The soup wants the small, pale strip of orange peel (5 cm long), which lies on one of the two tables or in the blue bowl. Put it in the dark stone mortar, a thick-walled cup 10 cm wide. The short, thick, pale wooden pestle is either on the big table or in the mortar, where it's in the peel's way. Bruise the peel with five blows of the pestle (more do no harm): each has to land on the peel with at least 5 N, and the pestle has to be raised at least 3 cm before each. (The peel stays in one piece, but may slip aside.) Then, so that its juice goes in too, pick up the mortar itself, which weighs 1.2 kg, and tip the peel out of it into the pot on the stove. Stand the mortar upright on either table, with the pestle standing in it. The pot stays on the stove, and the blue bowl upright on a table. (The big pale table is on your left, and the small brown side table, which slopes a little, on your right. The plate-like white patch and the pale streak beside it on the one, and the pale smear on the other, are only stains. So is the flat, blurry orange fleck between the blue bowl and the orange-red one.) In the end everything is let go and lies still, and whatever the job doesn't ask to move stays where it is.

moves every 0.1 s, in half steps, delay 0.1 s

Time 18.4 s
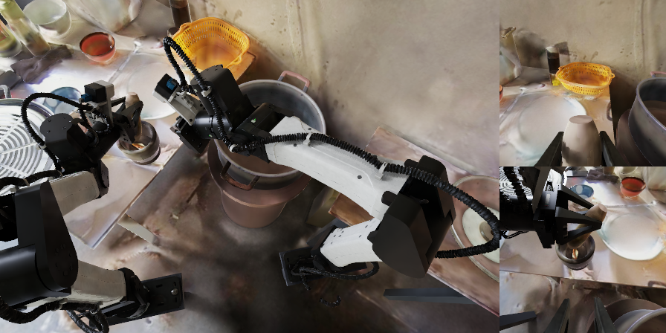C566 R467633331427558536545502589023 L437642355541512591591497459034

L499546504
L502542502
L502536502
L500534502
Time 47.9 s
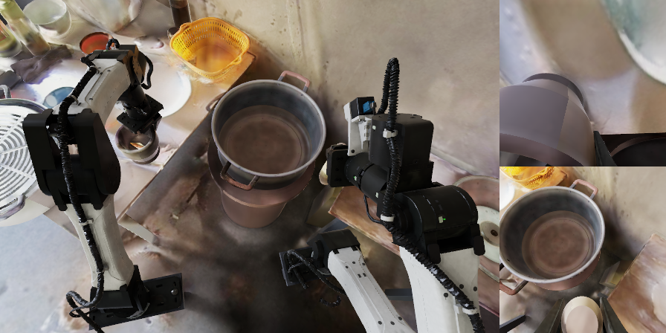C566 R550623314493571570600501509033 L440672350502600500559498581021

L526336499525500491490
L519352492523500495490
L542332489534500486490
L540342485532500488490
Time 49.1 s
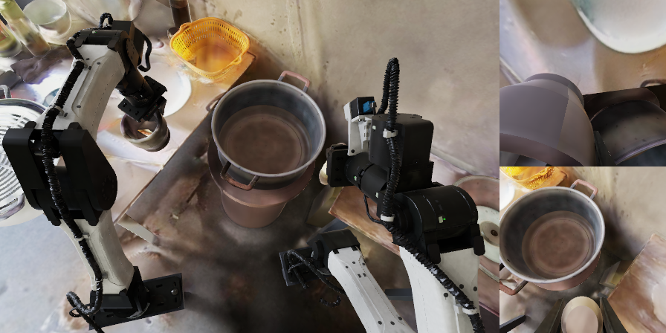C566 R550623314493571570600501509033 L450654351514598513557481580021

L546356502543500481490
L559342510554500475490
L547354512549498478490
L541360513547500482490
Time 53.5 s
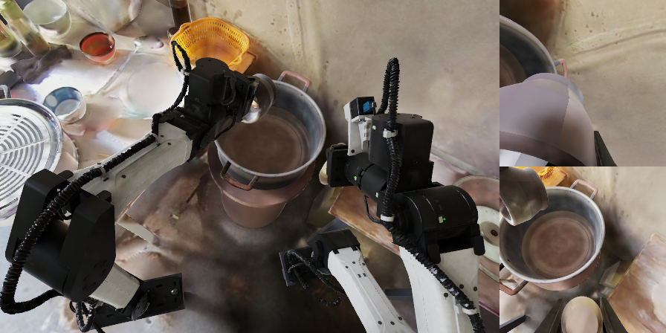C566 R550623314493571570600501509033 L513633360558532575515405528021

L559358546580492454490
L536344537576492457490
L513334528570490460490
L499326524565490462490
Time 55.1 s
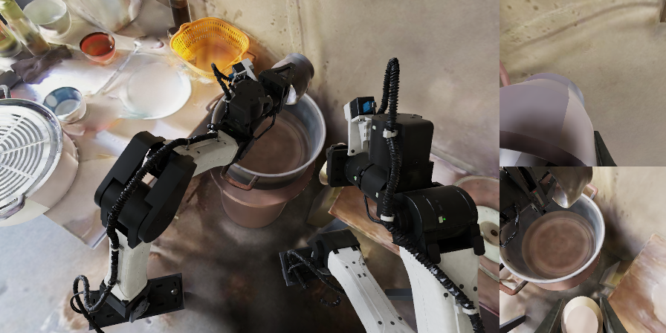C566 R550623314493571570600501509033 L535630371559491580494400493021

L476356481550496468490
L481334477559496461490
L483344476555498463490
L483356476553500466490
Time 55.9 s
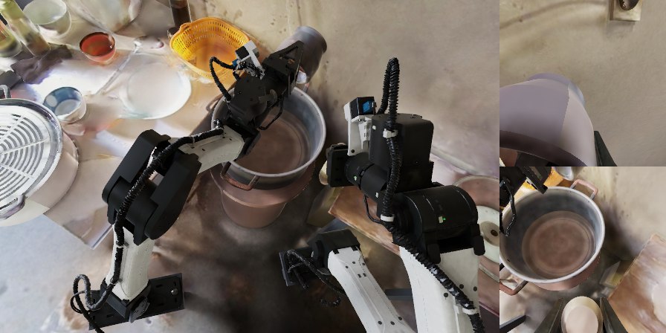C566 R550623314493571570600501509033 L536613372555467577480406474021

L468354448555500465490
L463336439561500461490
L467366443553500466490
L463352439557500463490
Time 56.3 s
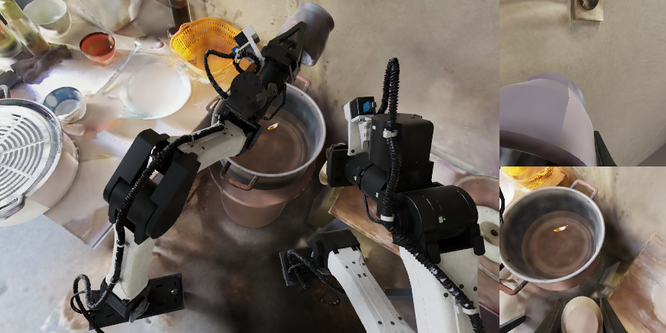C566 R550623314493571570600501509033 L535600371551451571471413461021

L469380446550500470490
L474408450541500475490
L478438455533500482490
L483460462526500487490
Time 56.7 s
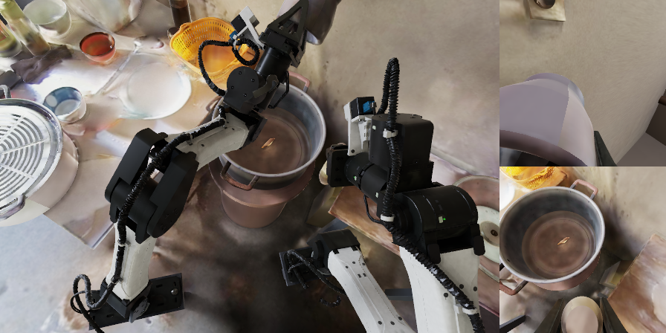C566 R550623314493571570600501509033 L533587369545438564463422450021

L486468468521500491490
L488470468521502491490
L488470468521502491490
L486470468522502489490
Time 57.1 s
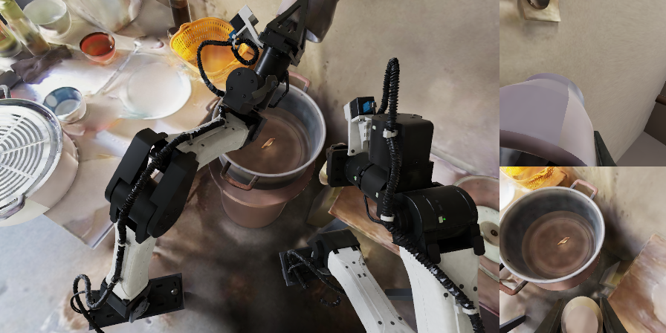C566 R550623314493571570600501509033 L532587368544437564463423448021

L486466466522502489490
L484460464522502487490
L483456462522502487490
L481454461522504487490
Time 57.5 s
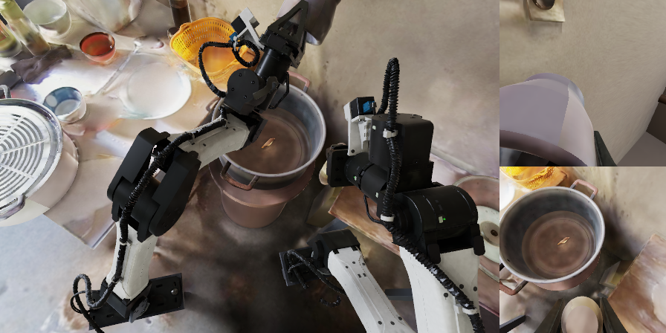C566 R550623314493571570600501509033 L533589369545438564464422449021

L480454463522502487490
L478454465522502485490
L476454467520500484490
L474454468520500484490
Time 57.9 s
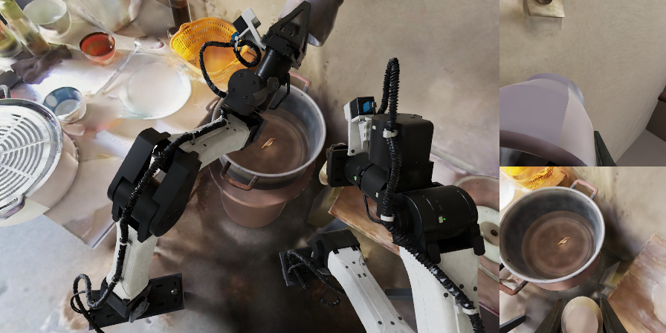C566 R550623314493571570600501509033 L534589368546438563464422449021

L474456468520500484490
L456468466507500493490
L436482464494500503490
L420496462480500514490
L412486463474500517490
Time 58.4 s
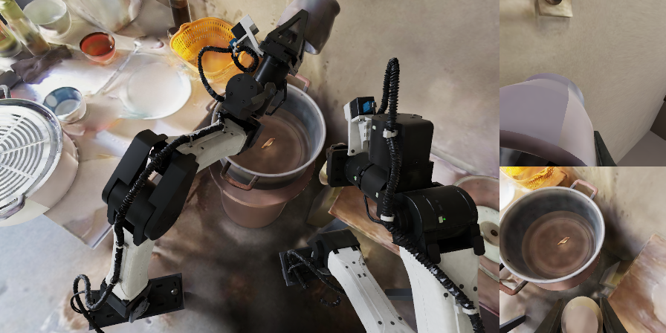C566 R550623314493571570600501509033 L533594366550444566468417454021

L401468469474498515490
L399460471476496513490
L403464470476496513490
L413478469474498515490
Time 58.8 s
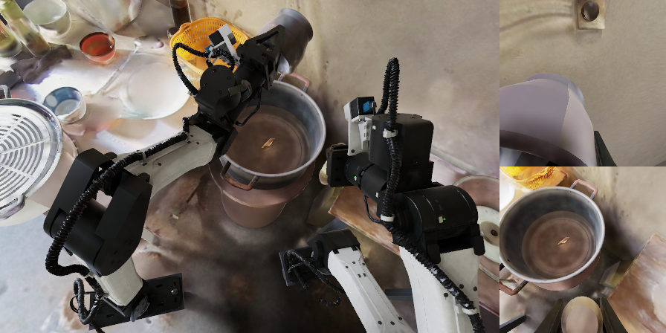C566 R550623314493571570600501509033 L521599364557469576482405474021

L421496470469500518490
L427512475465500522490
L428524477463500523490
L428528481462500525490
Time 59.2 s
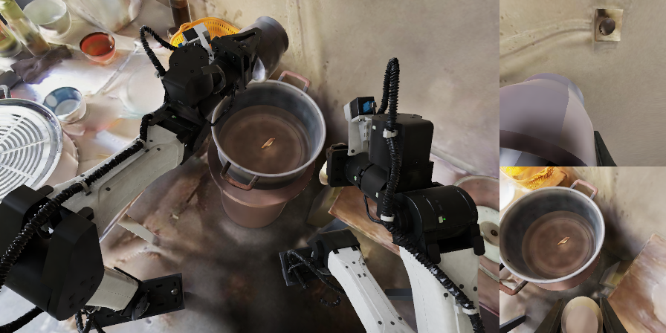C566 R550623314493571570600501509033 L510601361559491580494400493021

L428526483464500528490
L428512483466500528490
L430492483472500527490
L432472479477502525490
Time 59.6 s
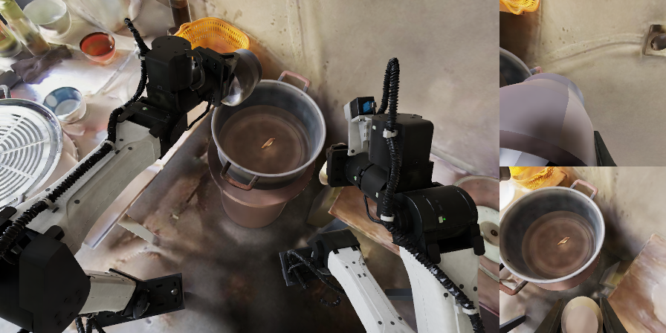C566 R550623314493571570600501509033 L499615358557526578511403524021

L434464478479504526490
L437470476477506525490
L438490478472506527490
L438520478464508530490
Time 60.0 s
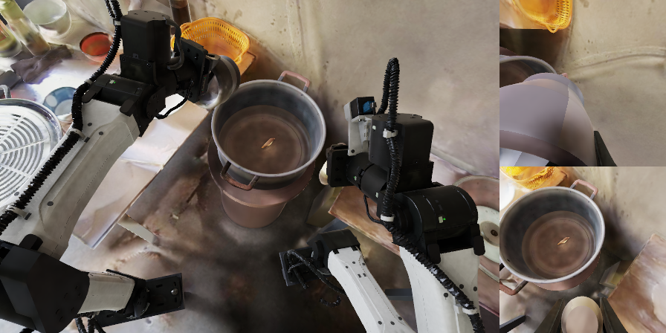C566 R550623314493571570600501509033 L488612356551545573524411538021

L440552482456506533490
L441582486445506533490
L435608486441504533490
L428622481441502533490
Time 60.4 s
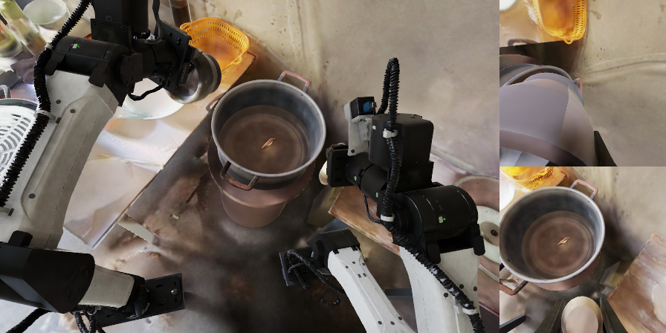C566 R550623314493571570600501509033 L479610355545560566536420548021

L424616476448502530490
L420612476450500530490
L420606476452500530490
L424602476452500528490
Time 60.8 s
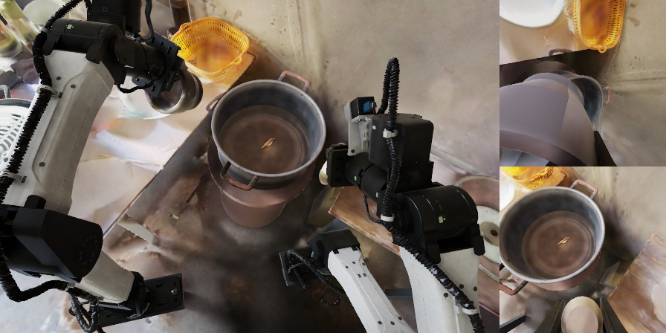C566 R550623314493571570600501509033 L469620355536575555546435560021

L423608472450500528490
L420616464444498529490
L421616458442498529490
L419620451440498529490
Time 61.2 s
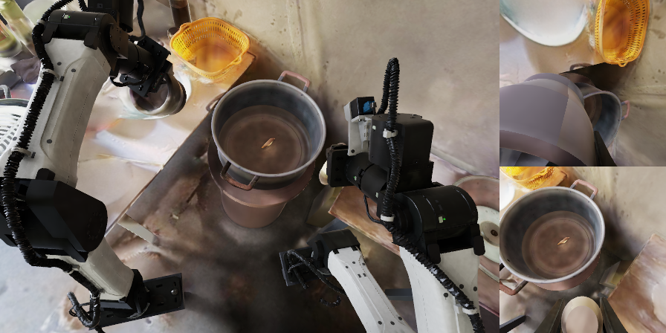C566 R550623314493571570600501509033 L460627358526584548552446566021

L416622445438498528490
L413624439436496530490
L432606435442496525490
L434610429438496524490
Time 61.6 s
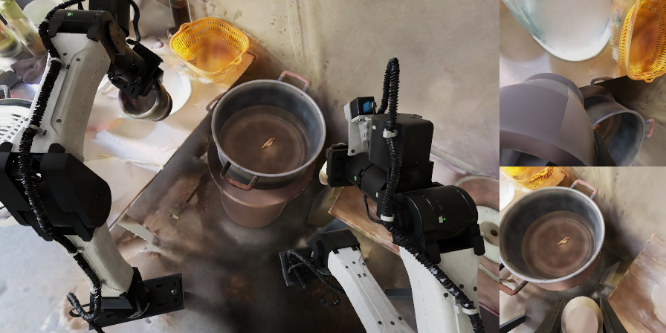C566 R550623314493571570600501509033 L451637360517590539556458571021

L437614423434496526490
L435622421430496527490
L444608416434496524490
L451606409435496518490
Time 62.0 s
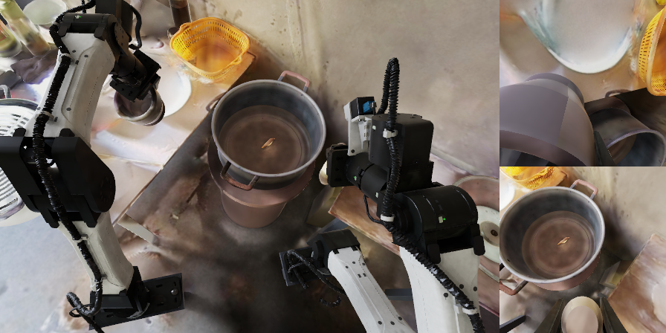C566 R550623314493571570600501509033 L446645363509594533558468575021

L460596404438496514490
L466596403438498512490
L468602403436498510490
L468602401436496510490
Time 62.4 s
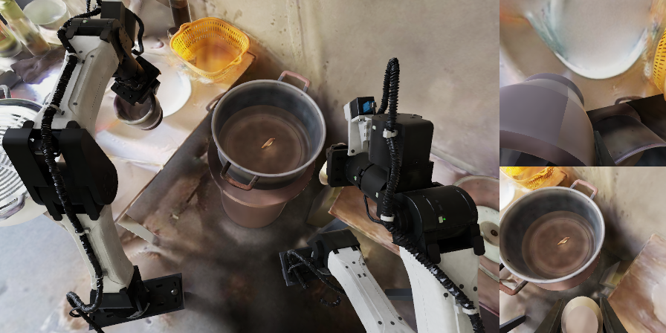C566 R550623314493571570600501509033 L444650363507596529559473576021

L468596401438496510490
L468588401440496511490
L468584401440496511490
L468586399440496511490
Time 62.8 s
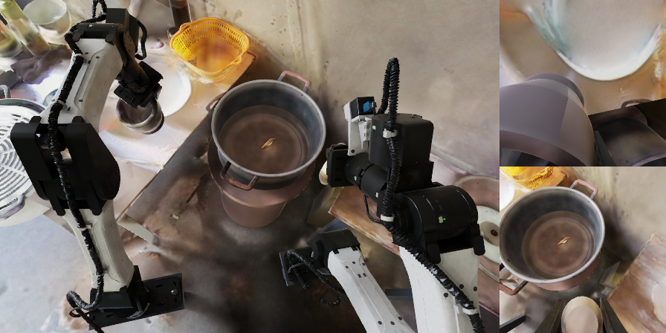C566 R550623314493571570600501509033 L444655363507597525559476577021

L468590399440496511490
L468582399440496511490
L469576397442496511490
L469572395442496511490
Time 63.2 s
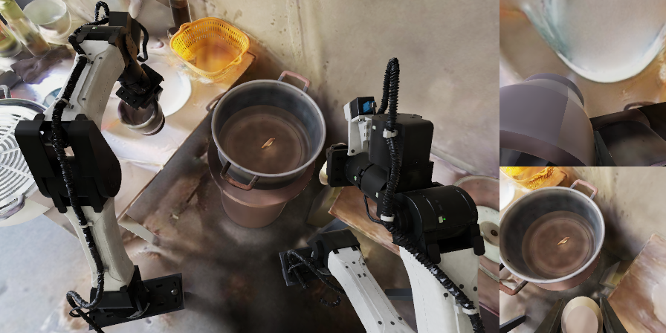C566 R550623314493571570600501509033 L444657364507597524559477577021

L469568393442496511490
L469568393442496511490
L469568393442496511490
L471564394444498509490
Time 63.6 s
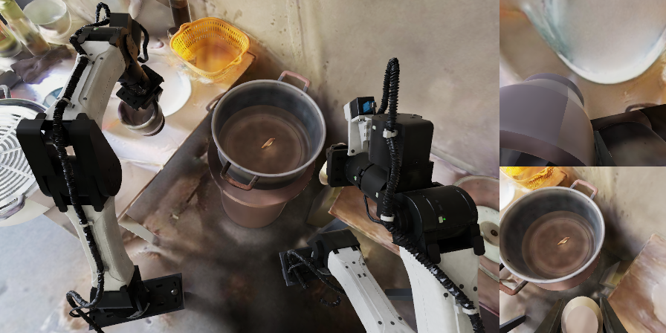C566 R550623314493571570600501509033 L443659364506597522559478578021

L479552395447498507490
L490530402453500504490
L503510416462500501490
L508500424466502500490
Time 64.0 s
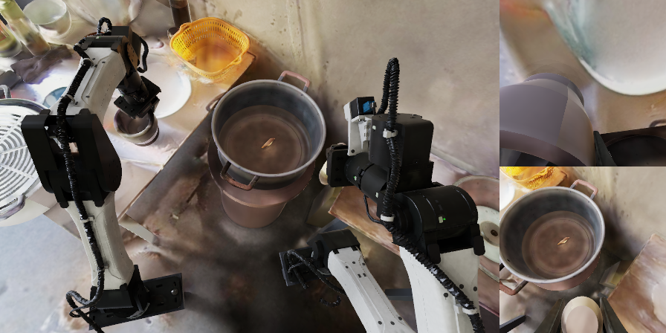C566 R550623314493571570600501509033 L439666361502599514558488580021

L509500429468500498490
L509498433470500498490
L506498438474500499490
L505496446478500499490
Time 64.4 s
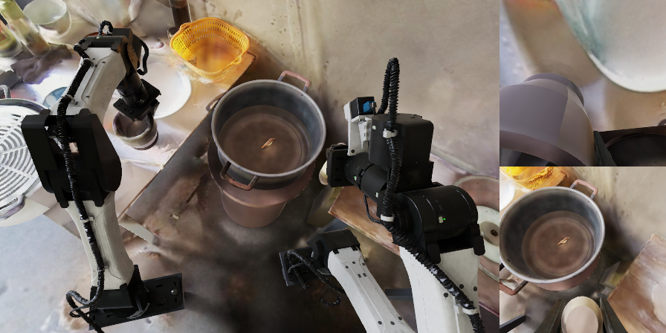C566 R550623314493571570600501509033 L439666357502600509559492581021

L504496454480500499490
L503496460484500498490
L502496466486500498490
L501496474490500499490
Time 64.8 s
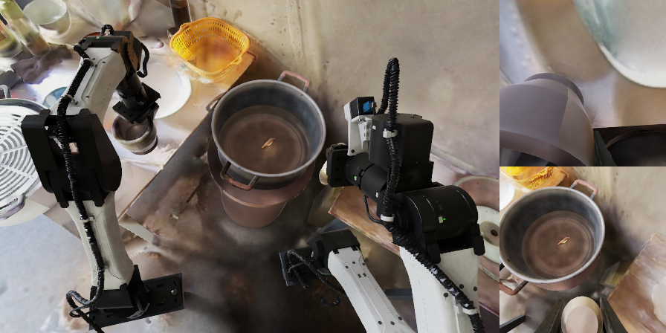C566 R550623314493571570600501509033 L439666354502600503559496581021

L502496482492500499490
L502496488
L501496494
L500496498
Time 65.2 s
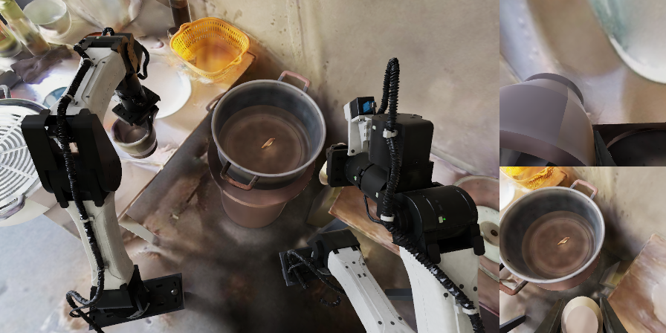C566 R550623314493571570600501509033 L439666352502600499559499581021

L500496500
L502496502
L502496502
L502510502
L500522502
L500530502
L500536502
L501534508
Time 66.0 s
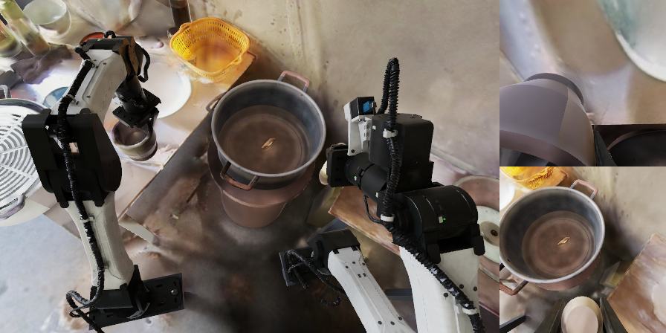C566 R550623314493571570600501509033 L439668350502600497559501581021

L500530514508500501490
L500528516508500501490
L500528514508500501490
L500526514506500501490
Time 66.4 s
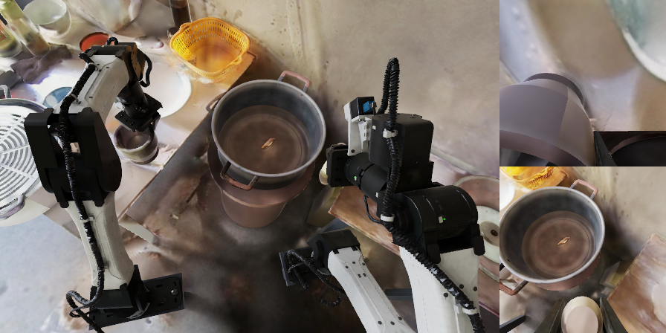C566 R550623314493571570600501509033 L439671350502600497559501581021

L500522512506500501490
L500518512506500501490
L500518512506500501490
L500518512506500501490
L498518512
L500518512506500501490
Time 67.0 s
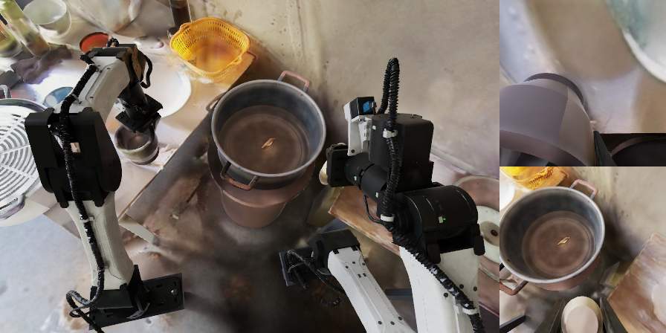C566 R550623314493571570600501509033 L439672350502600497559501581021

L500518512
L500518512
L500518512
L501516510
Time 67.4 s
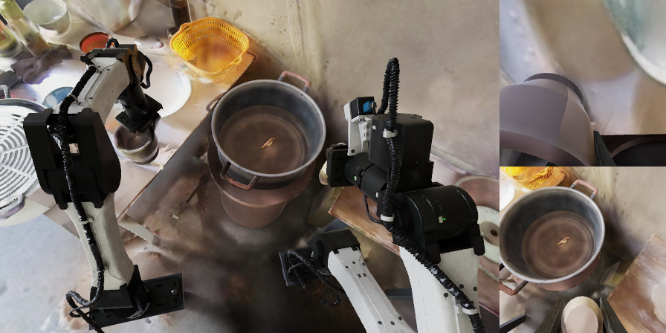C566 R550623314493571570600501509033 L439672350501600499559500581021

L501516506
L501516506
L501516506500498498522
L501516506500498498522
L501514504500500498519
L503512492
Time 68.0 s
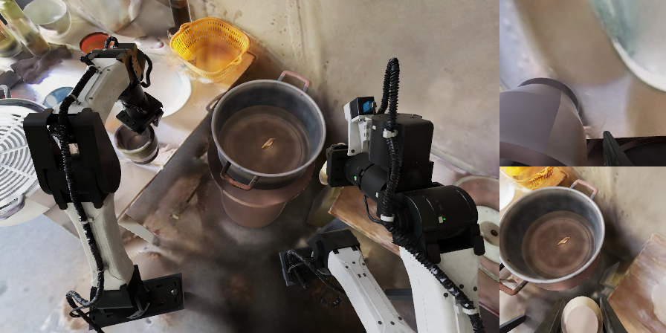C566 R550623314493571570600501509033 L439672352501600502559497581041

L503512488492500497500
L503510488492500497500
R473486521511500505490 L505474478492500497500
R444472541523502511490 L504438468492500497500
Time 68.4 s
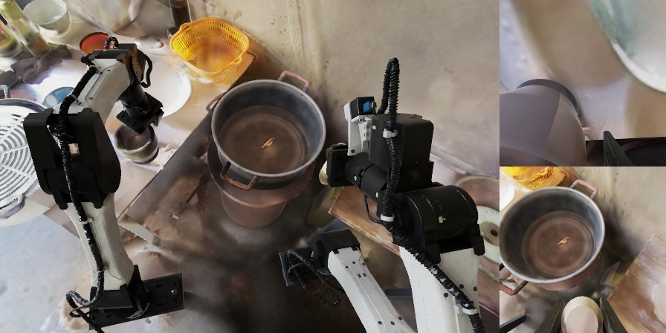C566 R550623314492571570600501510033 L439673352501600503559497581041

R388468554528486516490 L497384494512508502500
R357470562530480520490 L489330525535514507500
R337476564527476522490 L478332497545530514500
R328476565529474522490 L470356452544544522500
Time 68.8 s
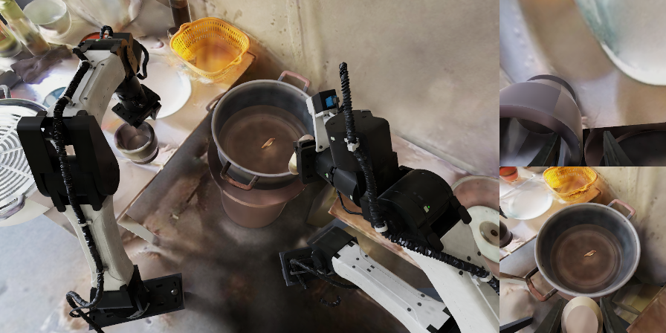C566 R529621317473564572595505531033 L438663354501600508562493578041

R325470562531474524490 L461400408537556527500
R323464562533472526490 L450434403536562531500
R321466560535470529490 L442450400540568533500
R320472556535466527490 L443452394544574536500
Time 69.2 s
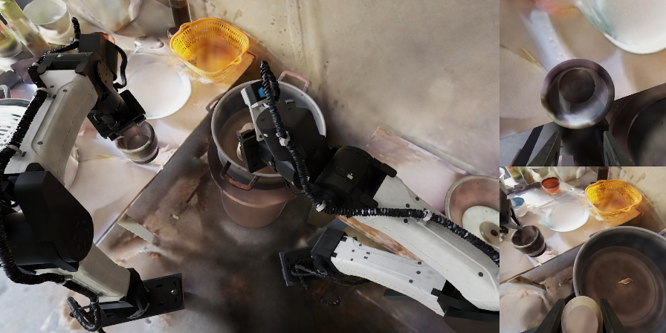C566 R502622324455556570587508549033 L434650336496597523580490560041

R319478547535460525490 L443446394548570534500
R313484543535454525490 L448442401548566532500
R314494539533452522490 L452448421543548528500
R314494537531452522490 L457458438537534525500
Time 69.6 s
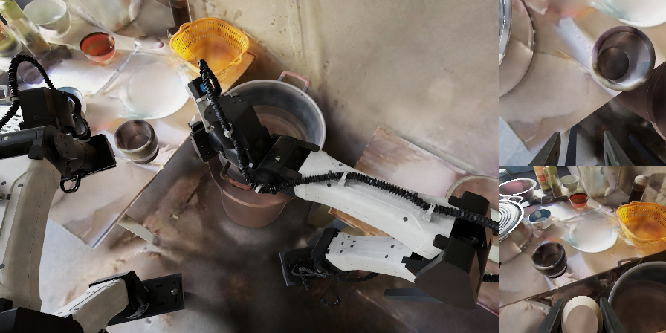C566 R476627332441546566576506564033 L423646313490591540593495535041

R318488535529454522490 L477468475526526515500
R322474536529458526490 L494476501519520510500
R351466531527466526490 L506478519515518506500
R380470527522472521490 L508480519514512504500
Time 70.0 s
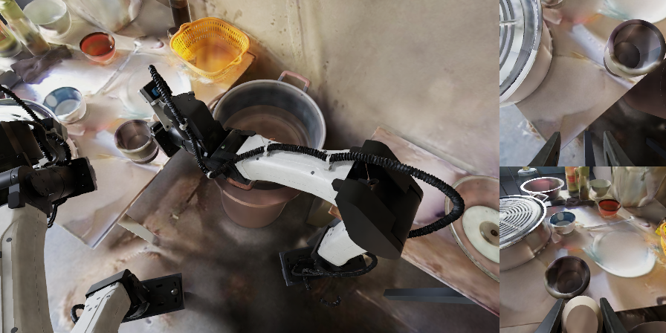C566 R451637338428541556562504578033 L417644305487587548596499528041

R424466514518480516490 L506480517514510502500
R453460508514486514490 L506480517514508502500
R472462500513490512490 L504482515512506502500
R477466503511494511490 L505486511508504501500
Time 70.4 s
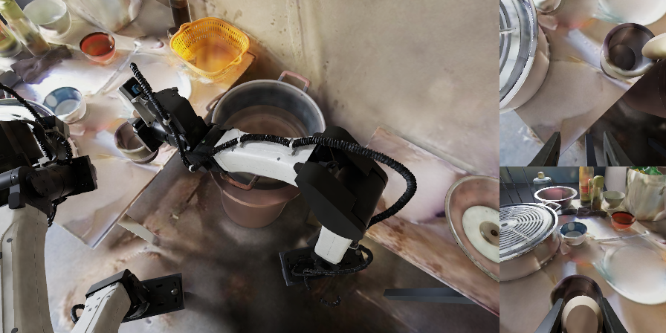C566 R442637340422535552556502583033 L418643307488585551597499524041

R479468503509494509490 L501492504
R479472503507494509490 L500496502
R484478502505496507490
R488488500503498504490
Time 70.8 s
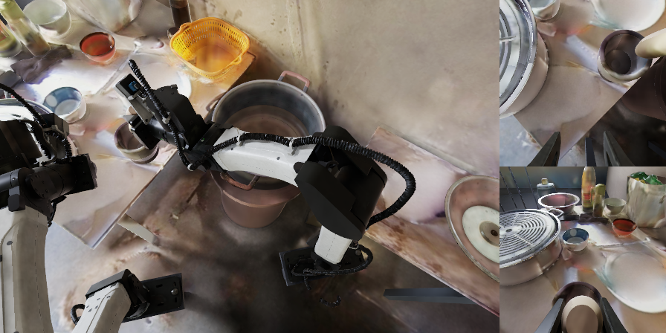C566 R440634340420531551555502584033 L418642308489584553597499522041

R496500499
R498504500
R498502500
hold
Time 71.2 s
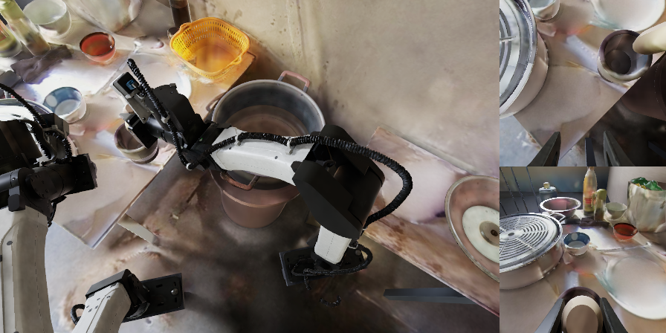C566 R439633340419529551554502584033 L418642308489584553597499522041

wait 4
R498504502503500506490
R494506503506498513490
R494534501506498515490
R498566498503498510490
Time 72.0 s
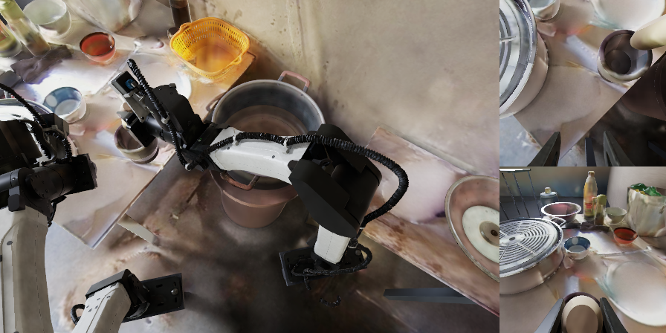C566 R438632341418524552554502584033 L418642308489584553597499522041

R505596495
R507602495496498503490
R509588493
R509572493496498503490
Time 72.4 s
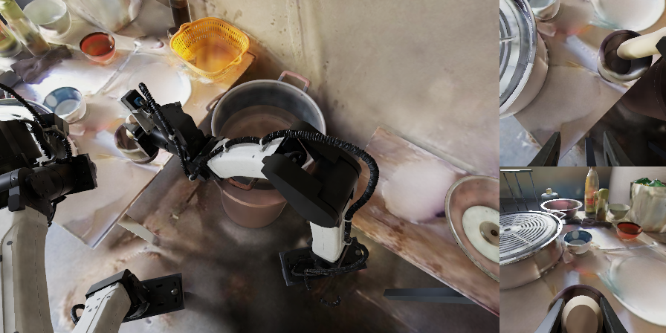C566 R437645341417523551553502585033 L418642308489584554597499522041

R511554495
R511544495496500501490
R513534496
R515528496494502499490
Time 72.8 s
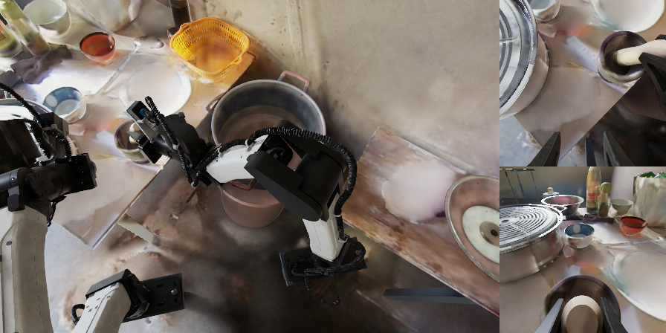C566 R436652341416522550552502585033 L418641308489584554597499522041

R515526494494502499490
R515526494492502497490
R517528494492502497490
R517530494492502497490
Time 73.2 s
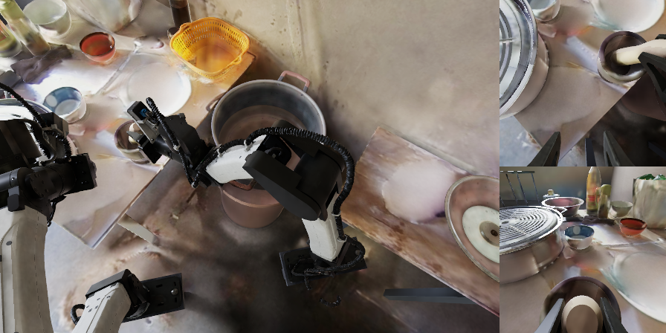C566 R436652341416521550552502585033 L418641308489584554597499522041

R513524496492502497490
R508512499
R504508501
R504508501
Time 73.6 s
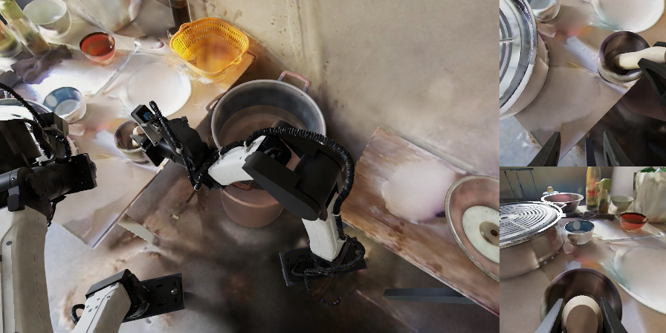C566 R438654340417523550552504585033 L418641308489584554597499522041

R504508502
R504506502
R504508502
R504506501
R504506501
R504506501
R504506501
R502506500
R502506500
R502506500
R502506500
R502506500
R502506498
R502506498
R502506498
R502506500498500498533
R502506500498500498533
R500506498500500498529
